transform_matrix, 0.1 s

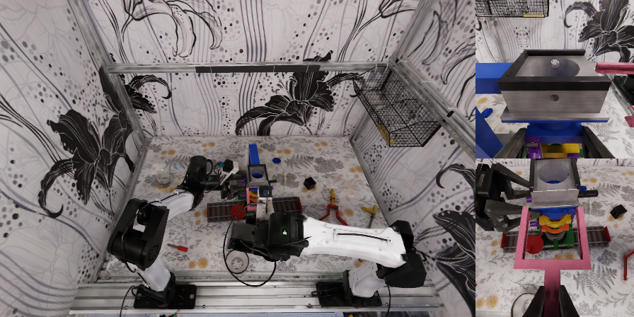R 167 -10 262, 72 3 -70, 1 -100 -3, 15. L 323 31 215, 8 -99 -15, -100 -8 0, 54. Camera -129 58 897, 64 0 -77, -1 -100 -1
right matrix: 0.699 0.009 0.715 0.167 -0.016 -0.999 0.029 -0.010 0.715 -0.032 -0.698 0.262; gripper: 0.015
left matrix: 0.011 -0.997 0.083 0.323 -0.150 -0.083 -0.985 0.031 0.989 -0.002 -0.150 0.215; gripper: 0.054

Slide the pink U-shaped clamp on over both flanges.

right matrix: 0.705 0.000 0.709 0.170 -0.002 -1.000 0.003 -0.010 0.709 -0.003 -0.705 0.254; gripper: 0.000
left gripper: 0.014
